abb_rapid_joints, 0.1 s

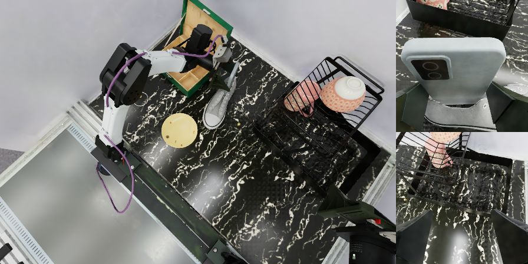R joints -3 62 73 -32 -14 -4, 335 -284 346, 92 19 -34, 20 -98 -2, 84. L joints -1 130 87 13 72 25, 514 145 105, 26 -95 -16, -96 -27 4, 74. Camera 149 -5 763, 18 16 -97, 67 -74 0
T_ROB_R: MoveAbsJ [-3.1,61.7,73.2,-31.9,-14.0,-3.9], vmax, fine, tool0;
T_ROB_R: g_MoveTo 83.6;
T_ROB_L: MoveAbsJ [-1.0,130.1,87.2,13.1,71.8,25.5], vmax, fine, tool0;
T_ROB_L: g_MoveTo 74.2;

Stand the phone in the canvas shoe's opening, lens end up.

T_ROB_L: MoveAbsJ [-1.0,130.0,86.1,15.2,71.0,26.5], vmax, fine, tool0;
T_ROB_L: g_MoveTo 55.4;
